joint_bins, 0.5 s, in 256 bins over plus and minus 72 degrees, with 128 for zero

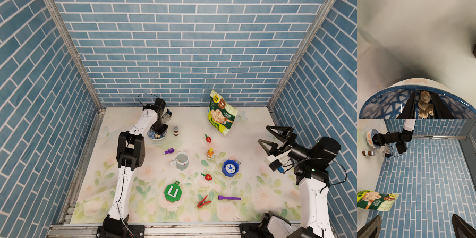R joints -31 56 44 6 -82 -99, 279 -276 333, 63 78 -2, -2 3 100, 91. L joints -15 145 130 -64 -1 22, 513 164 29, 18 -4 -98, -59 -80 -8, 25. Camera -112 71 916, 63 -2 -77, -2 -100 1

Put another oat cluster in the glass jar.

128 128 128 128 128 128 255 128 128 129 127 128 127 40
